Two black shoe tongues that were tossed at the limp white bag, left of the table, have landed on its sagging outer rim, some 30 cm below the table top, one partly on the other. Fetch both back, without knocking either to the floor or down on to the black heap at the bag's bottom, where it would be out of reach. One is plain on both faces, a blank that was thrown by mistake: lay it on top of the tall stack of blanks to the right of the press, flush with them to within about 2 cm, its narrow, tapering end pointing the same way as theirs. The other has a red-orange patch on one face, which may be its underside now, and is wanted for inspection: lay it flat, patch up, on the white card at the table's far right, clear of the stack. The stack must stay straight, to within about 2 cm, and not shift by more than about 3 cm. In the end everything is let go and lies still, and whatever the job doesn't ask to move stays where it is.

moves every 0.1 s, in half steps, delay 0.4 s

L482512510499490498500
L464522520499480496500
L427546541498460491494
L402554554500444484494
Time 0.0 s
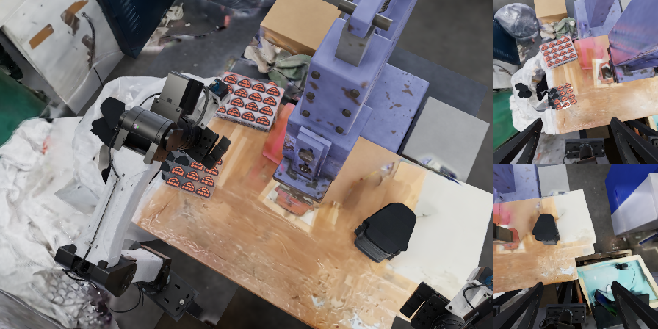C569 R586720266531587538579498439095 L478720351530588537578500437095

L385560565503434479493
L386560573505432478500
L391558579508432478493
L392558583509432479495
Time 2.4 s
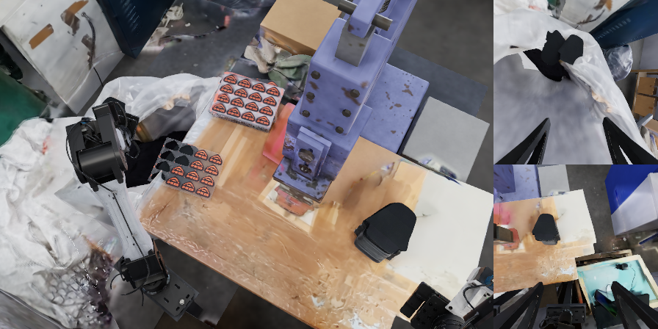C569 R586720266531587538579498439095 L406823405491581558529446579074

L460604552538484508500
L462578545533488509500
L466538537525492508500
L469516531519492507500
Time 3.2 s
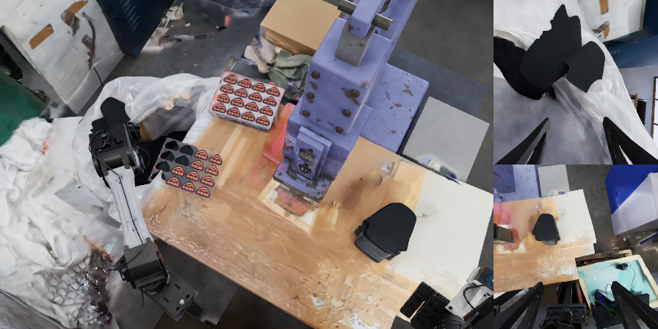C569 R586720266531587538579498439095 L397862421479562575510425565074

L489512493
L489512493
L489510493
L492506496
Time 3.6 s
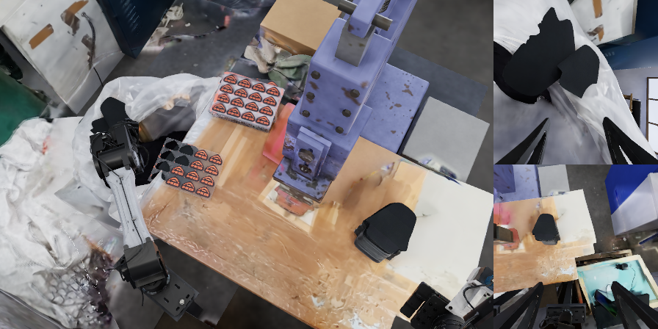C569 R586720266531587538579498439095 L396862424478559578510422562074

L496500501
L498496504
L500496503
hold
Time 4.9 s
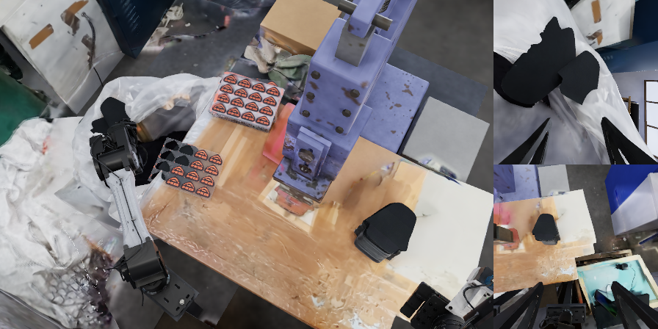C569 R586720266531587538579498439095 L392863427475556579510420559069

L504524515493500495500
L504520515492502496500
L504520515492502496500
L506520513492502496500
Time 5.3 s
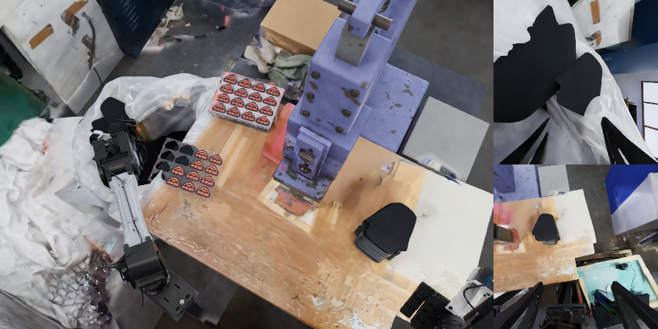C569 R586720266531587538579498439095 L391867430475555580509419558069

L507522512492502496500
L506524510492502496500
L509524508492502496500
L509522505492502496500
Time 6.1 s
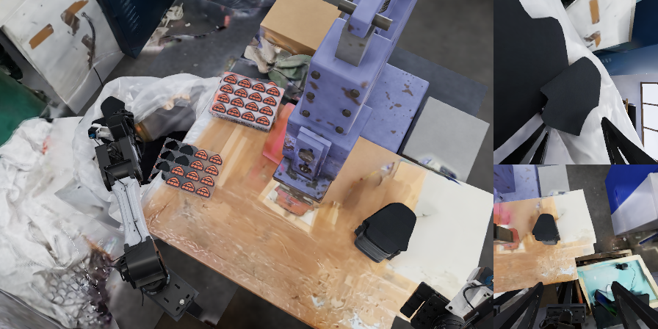C569 R586720266531587538579498439095 L388868437474554580508419558069

L512506498494502500472
L512502498494504500481
L510490499496504498474
L508482501496506498483
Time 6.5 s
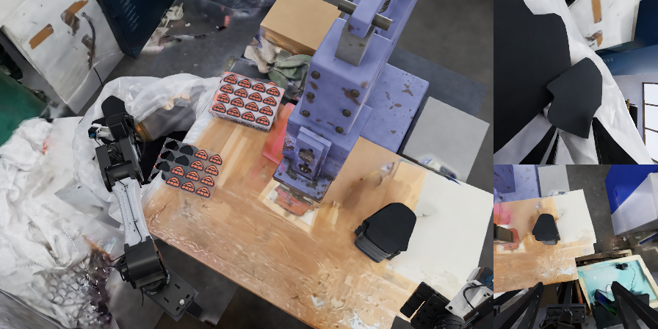C569 R586720266531587538579498439095 L388869437475555579508420559040

L507462505497508500500
L500432521503510500500
L494398536508510504500
L492376546511512504500
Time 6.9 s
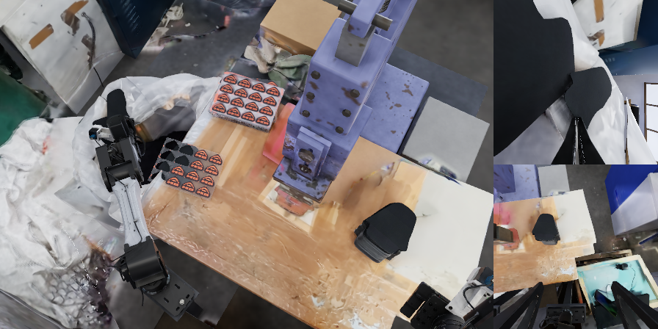C569 R586720266531587538579498439095 L389871435475558578507421561003

L490370545509512505500
L490372537509512505500
L489378530508512504500
L491386523505512503500
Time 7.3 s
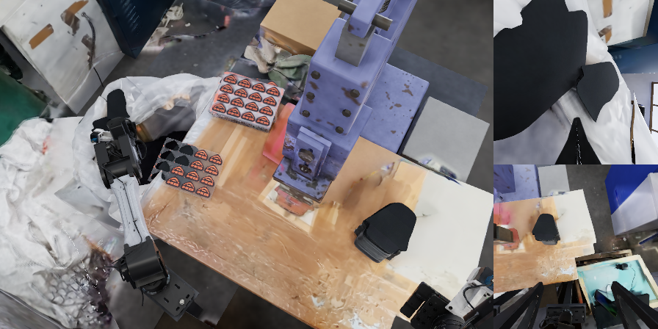C569 R586720266531587538579498439095 L391870433478562576506424564000

L491392521505510503500
L493396519505510503500
L496420517504508502500
L496442514503508503500
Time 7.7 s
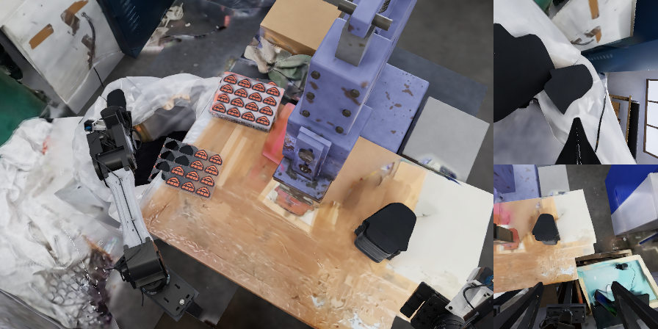C569 R586720266531587538579498439095 L390856436479560578509422562000

L498460510501508502500
L500468506501506502500
L498468507501506502500
L498464510503506503500
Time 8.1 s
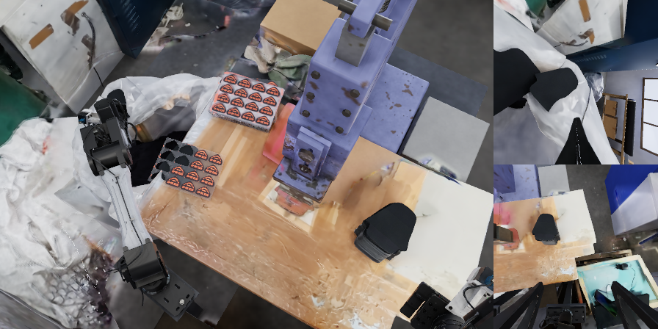C569 R586720266531587538579498439095 L389845438480558579510421560000

L496462514504506502500
L496466514504504502500
L499482508
hold
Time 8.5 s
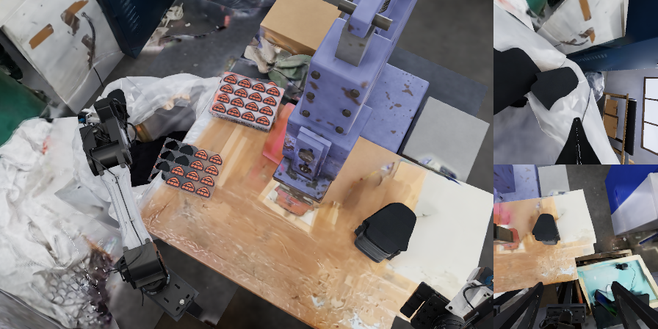C569 R586720266531587538579498439095 L389845437481559578511422562000

L503510495
L503512495
L502510496
L502508496
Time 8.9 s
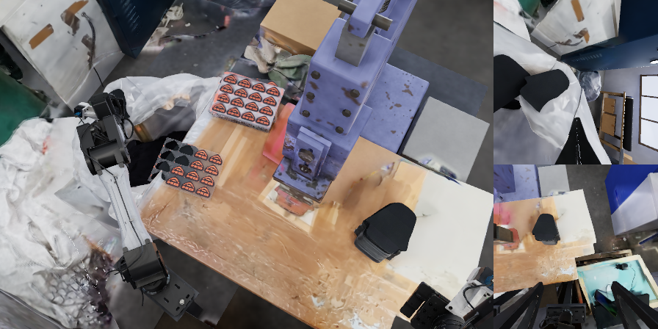C569 R586720266531587538579498439095 L388840439482557580513420559000

L502508496
L502508496
L500508497
L502506499
L500506497
L500510494496508514514
L502512493493516526507
L501518489487534553512
L500522484482550575506
L499524483478562595517
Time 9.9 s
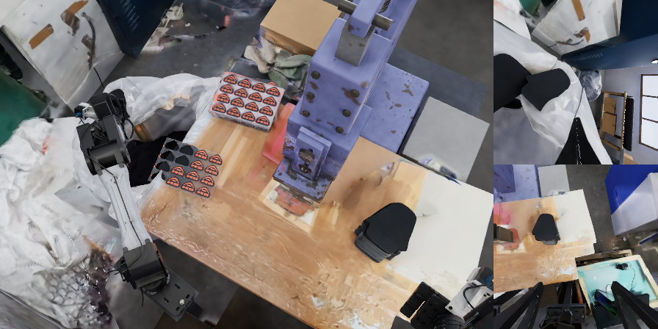C569 R586720266531587538579498439095 L388840439482557580514421560003

L498528479477566603511
L495534478474568608517
L493540477473568611512
L492548478472568613510
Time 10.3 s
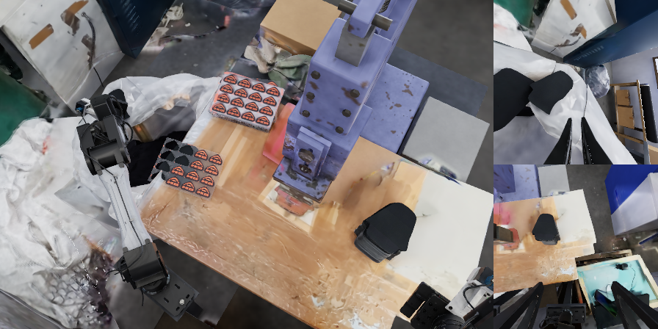C569 R586720266531587538579498439095 L389842438482558579540431560017

L492556475470568614500
L493562477470568614500
L493562482470568614500
L491558489473566614500
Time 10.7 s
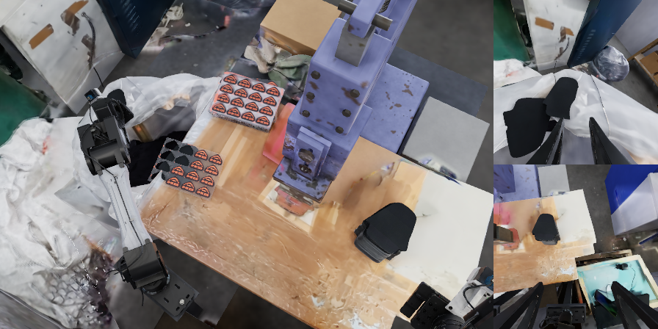C569 R586720266531587538579498439095 L389844436481558579584468543037

L489552496475566613500
L490546501480558600500
L493546501482552591500
L494546502487540571500
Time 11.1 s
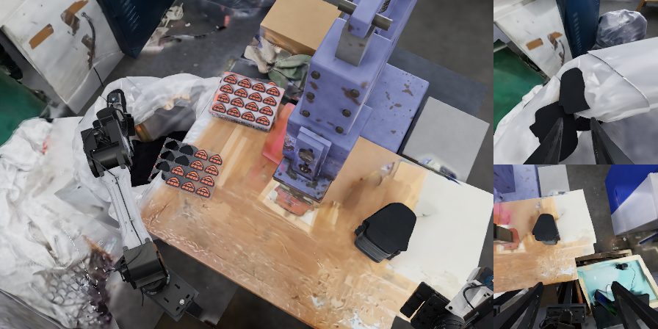C569 R586720266531587538579498439095 L390853432478559577597521511039

L496546501491530555500
L496544501494520536500
L498542501497512524500
L498534501500506516500
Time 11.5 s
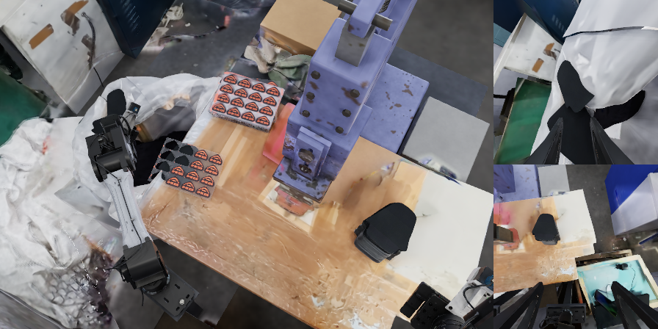C569 R586720266531587538579498439095 L388861431475557578576561480039

L502528499501502510500
L502522496
L502516496
L502510499
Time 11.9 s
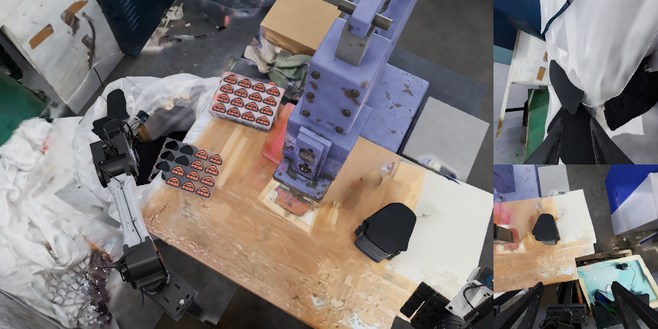C569 R586720266531587538579498439095 L388868432473555579560574469039

L502510499
L502510499
L503510497
L503506497
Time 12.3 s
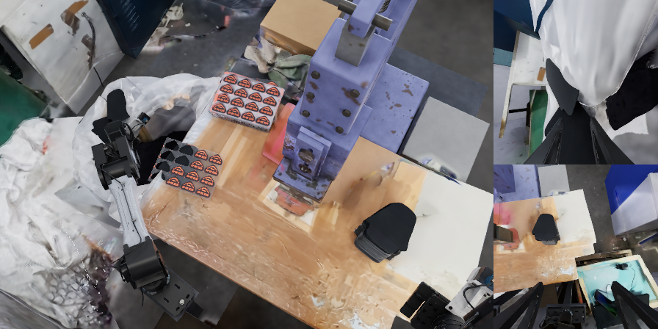C569 R586720266531587538579498439095 L388869431472555579559575468039

L504500502
L504496505
L502494506
L501498504
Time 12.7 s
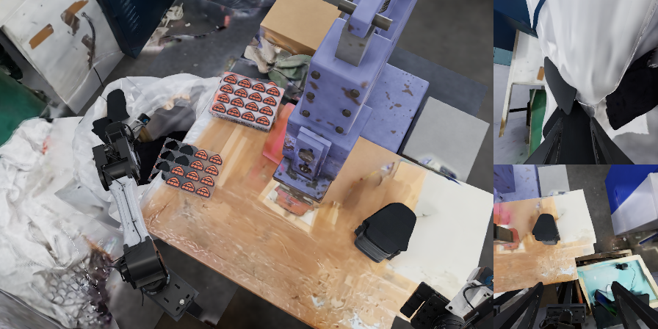C569 R586720266531587538579498439095 L387871431472555579558575469039

L500500500
hold
L500504497
L500504497
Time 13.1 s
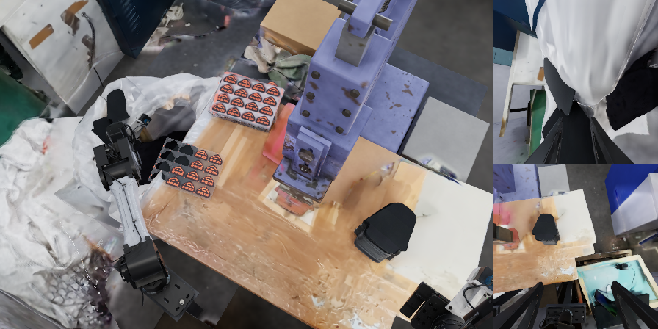C569 R586720266531587538579498439095 L388870431472554579558575469039

L500504497
L500504497
L500504500
L498506504
L495508512
L491510518
L491512518
L492512515
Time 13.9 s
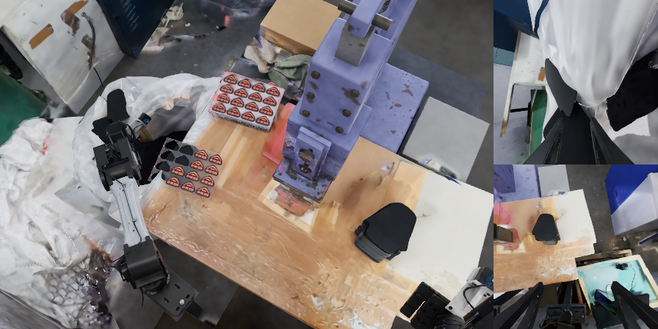C569 R586720266531587538579498439095 L388870432471554579558576470039

L492512512495500497500
L492512509495500497500
L489508509495500497500
L488508507493500498500
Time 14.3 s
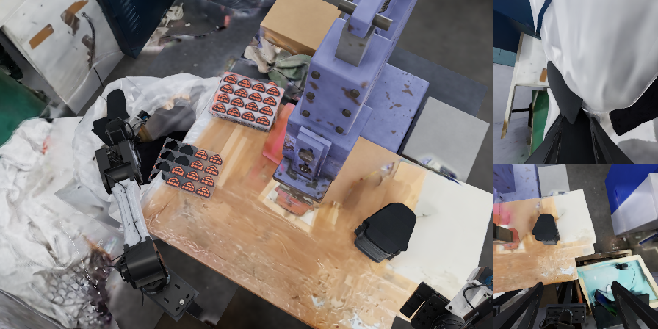C569 R586720266531587538579498439095 L386870435471552580558577471039

L488506507493500498500
L491506508495502497500
L491506505495502497500
L493508501495502497500
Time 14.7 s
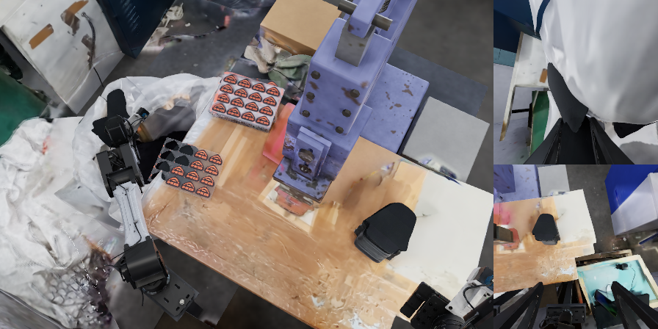C569 R586720266531587538579498439095 L385871438471552580558576471039

L495508497495502497500
L495508494
L496506495
L495504497
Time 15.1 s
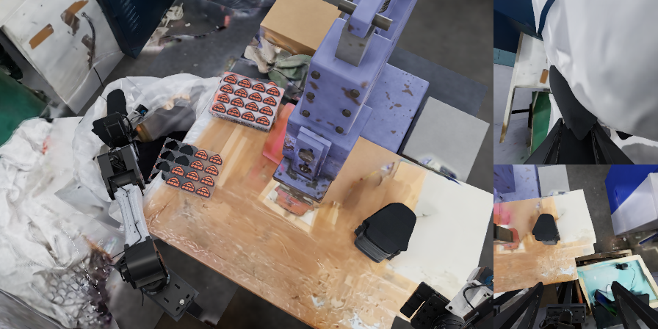C569 R586720266531587538579498439095 L384870440471552580558576471039

L495504497
L495502497
L497502497
hold
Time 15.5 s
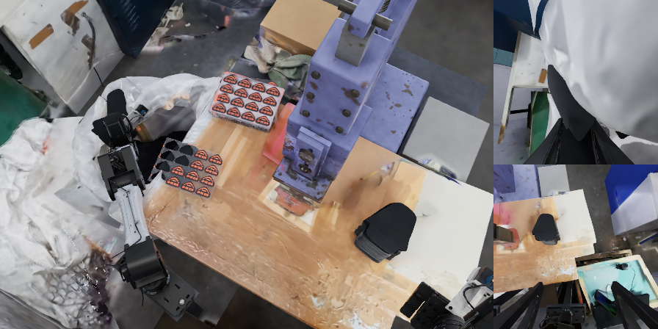C569 R586720266531587538579498439095 L384871440471553580558576470039

hold
hold
L501500502498500501485
L501500502498500501485
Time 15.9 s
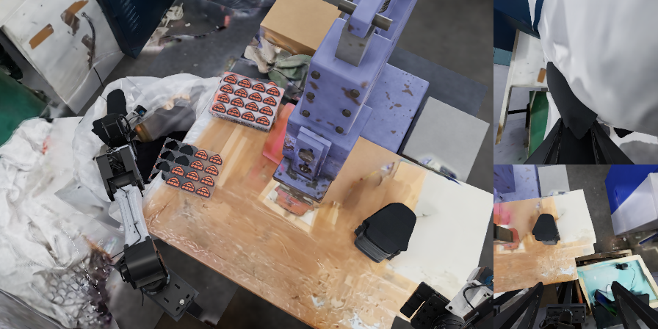C569 R586720266531587538579498439095 L383871439472554579559575470039

L501500502500500503477
L500498503500500503485
L498494501501500502490
L496490501
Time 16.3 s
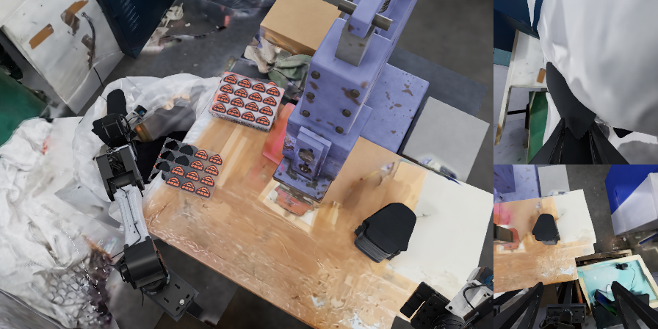C569 R586720266531587538579498439095 L384872439473555579559574469029

L496484498
L493476498
L485454504501500502493
L476422521508498504493
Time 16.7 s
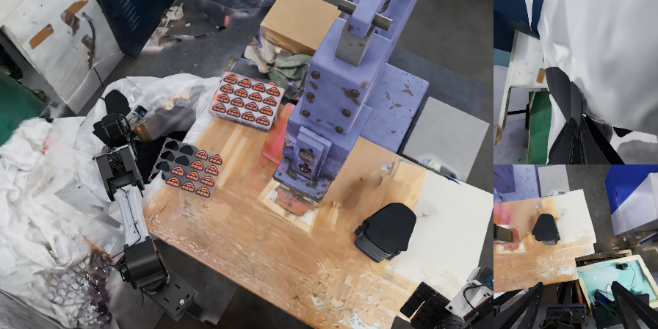C569 R586720266531587538579498439095 L384872439473555579559574469009

L465396532512498505500
L458384540515500506500
L455384540514500507500
L457388542512500505499
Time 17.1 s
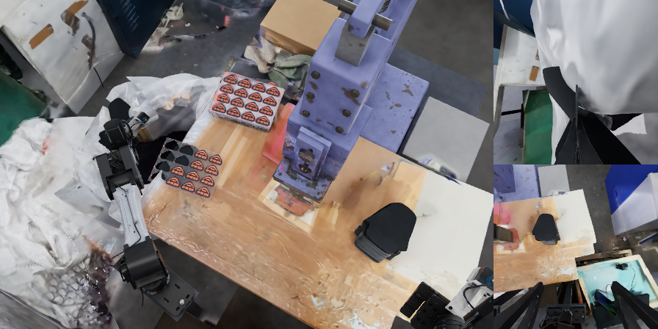C569 R586720266531587538579498439095 L386876434474560576560571464001

L464386538511500504499
L474386535510502502499
L483384527507502502499
L487382524507502502499
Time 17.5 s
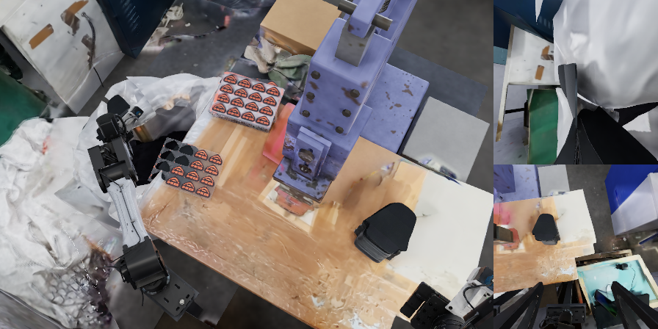C569 R586720266531587538579498439095 L381867436472559576560572466002

L488388520507502502499
L488394520507502502499
L489418517507500502499
L489440515507500502500
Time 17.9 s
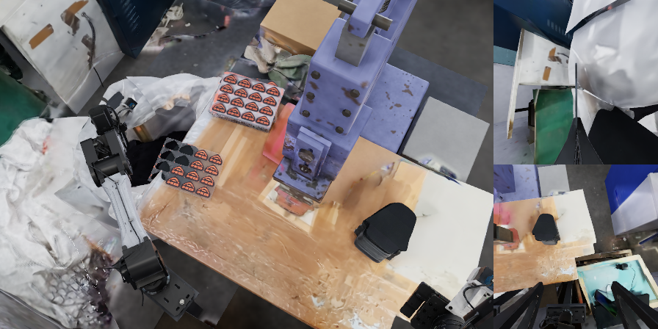C569 R586720266531587538579498439095 L379856438472558577560573467001

L490456513
L492462509
L491460511
L491460511
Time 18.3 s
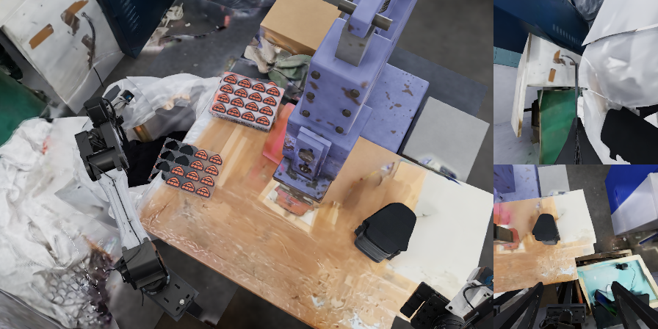C569 R586720266531587538579498439095 L378847439472557578559574467001

L490458513507500502499
L490462513507500502499
L495474509
L500492503
